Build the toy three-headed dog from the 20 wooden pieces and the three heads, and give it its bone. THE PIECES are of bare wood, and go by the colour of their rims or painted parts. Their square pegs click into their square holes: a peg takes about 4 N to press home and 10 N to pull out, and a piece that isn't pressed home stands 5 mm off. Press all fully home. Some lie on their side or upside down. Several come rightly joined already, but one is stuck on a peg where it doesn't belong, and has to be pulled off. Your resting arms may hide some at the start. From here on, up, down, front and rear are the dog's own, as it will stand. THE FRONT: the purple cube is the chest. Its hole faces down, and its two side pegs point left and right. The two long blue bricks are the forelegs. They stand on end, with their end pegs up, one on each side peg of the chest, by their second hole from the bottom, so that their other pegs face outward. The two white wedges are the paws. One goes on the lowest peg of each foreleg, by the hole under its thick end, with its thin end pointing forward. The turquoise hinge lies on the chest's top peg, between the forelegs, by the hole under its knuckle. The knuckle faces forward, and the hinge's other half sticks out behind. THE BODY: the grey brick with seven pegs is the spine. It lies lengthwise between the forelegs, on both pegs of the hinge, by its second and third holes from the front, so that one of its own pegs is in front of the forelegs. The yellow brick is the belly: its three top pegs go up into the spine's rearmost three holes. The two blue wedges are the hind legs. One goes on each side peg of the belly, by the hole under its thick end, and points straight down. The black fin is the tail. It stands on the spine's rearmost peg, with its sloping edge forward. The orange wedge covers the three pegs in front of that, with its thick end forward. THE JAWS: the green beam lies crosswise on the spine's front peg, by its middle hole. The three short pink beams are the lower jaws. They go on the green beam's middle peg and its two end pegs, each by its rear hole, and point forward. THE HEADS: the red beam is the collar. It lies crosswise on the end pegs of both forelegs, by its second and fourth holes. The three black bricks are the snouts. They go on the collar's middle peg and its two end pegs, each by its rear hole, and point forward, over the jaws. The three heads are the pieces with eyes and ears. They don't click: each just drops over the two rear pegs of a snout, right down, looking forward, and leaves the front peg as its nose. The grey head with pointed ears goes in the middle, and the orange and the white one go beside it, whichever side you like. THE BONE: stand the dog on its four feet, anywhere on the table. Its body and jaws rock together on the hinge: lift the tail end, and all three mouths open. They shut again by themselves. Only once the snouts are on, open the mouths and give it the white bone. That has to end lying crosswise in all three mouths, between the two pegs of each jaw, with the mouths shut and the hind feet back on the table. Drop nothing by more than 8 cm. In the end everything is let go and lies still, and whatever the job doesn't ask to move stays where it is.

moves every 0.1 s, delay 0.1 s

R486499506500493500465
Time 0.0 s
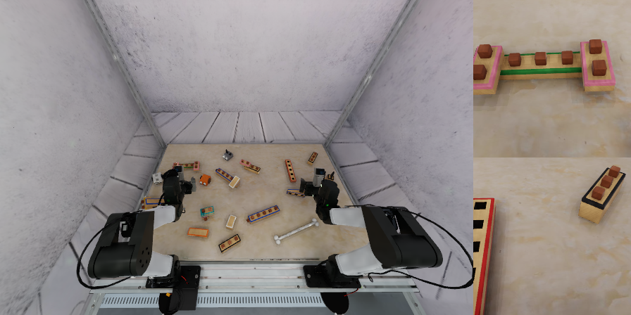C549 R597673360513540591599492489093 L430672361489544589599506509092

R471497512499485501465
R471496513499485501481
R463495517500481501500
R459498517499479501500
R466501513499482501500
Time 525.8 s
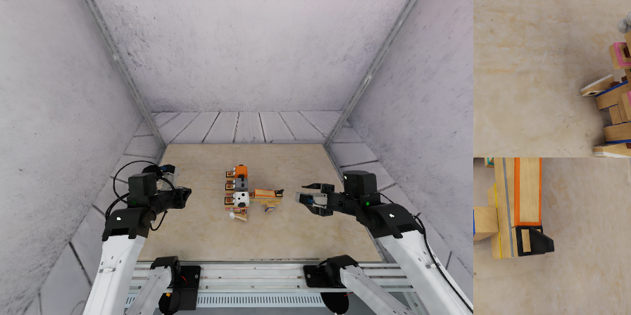C549 R561634319450566556510440579055 L453635322537564567592464483016

R501496508504502501500 L497496509504499503500
R500496507504502501500 L498496508504499503500
R500495507504502501500 L498496508503500503500
R500496505504501501500 L498496507503500502500
R500498503 L499497505
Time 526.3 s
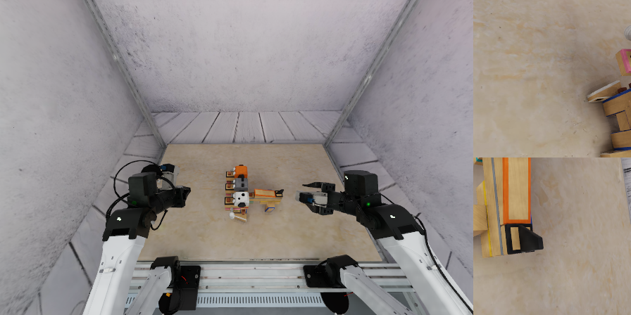C549 R562633320451564559511438577055 L452635323535564569593467484016

L500496503
L500498501
hold
hold
hold
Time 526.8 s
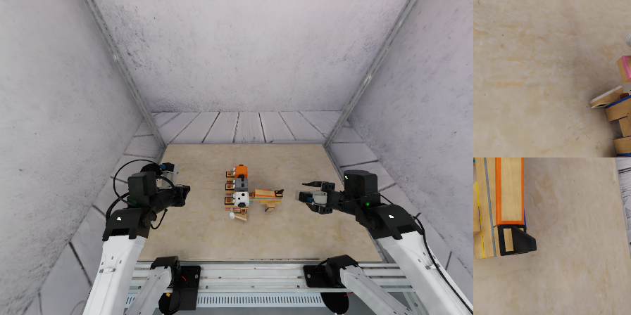C549 R562633321451563560512436576055 L452634324534562570593468483016

R499501499499500500536 L501499500500500500540
R499501499499500500536 L500499500500500500540
R500501499499500500519 L500499500500500500540
L500499500500500500536
L500499500500500500526
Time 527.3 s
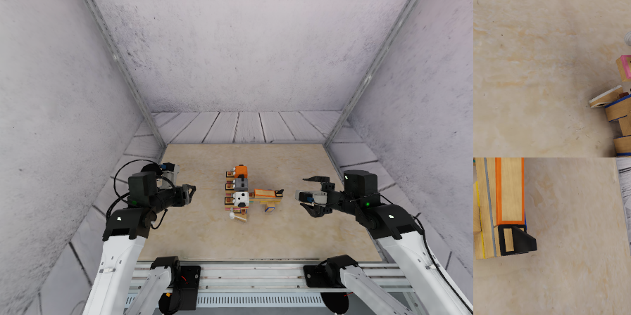C549 R562633321451563560512437576091 L452634324534562570593468483074

L500499500500500500509
hold
hold
hold
hold
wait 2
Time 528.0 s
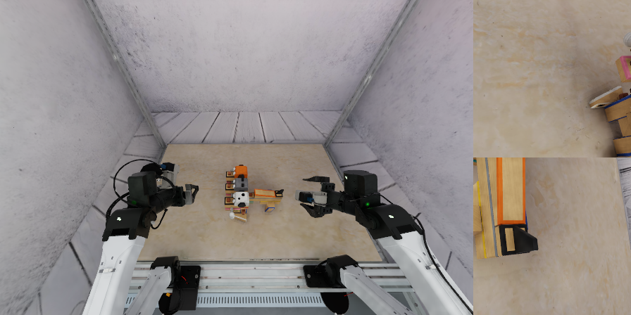C549 R562633321451564560512437577091 L452633324534562570593468483091

hold
hold
hold
hold
hold
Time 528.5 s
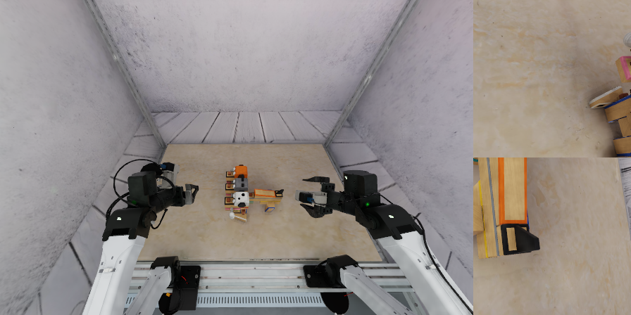C549 R562633321451564560512437577091 L452633324534562570593468483091

hold
hold
hold
hold
hold
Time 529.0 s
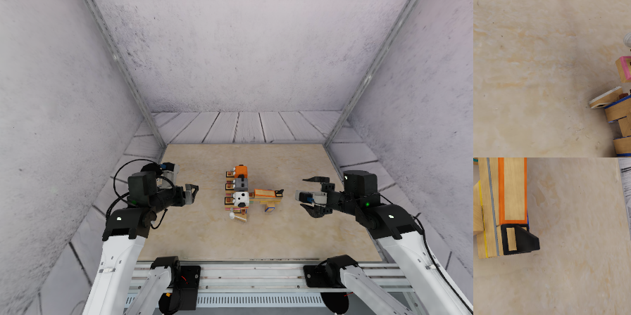C549 R562633321451564560512437577091 L452633324534562570593468483091

hold
hold
hold
hold
hold
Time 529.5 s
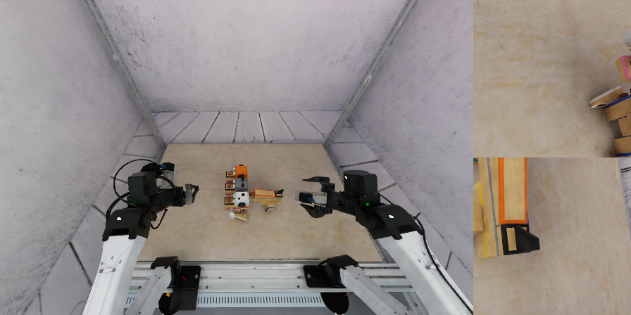C549 R562633321451564560512437577091 L452633324534562570593468483091

done
